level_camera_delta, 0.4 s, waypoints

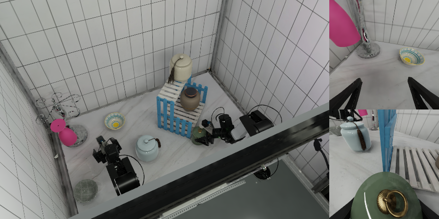R 189 1277 819, -89 41 19, 22 2 98, 77. L -331 1222 715, -53 34 78, 80 -10 59, 93. Camera 1333, 0 79 62, 100 0 0

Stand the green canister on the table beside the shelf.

R500502504500503498494 L500500500
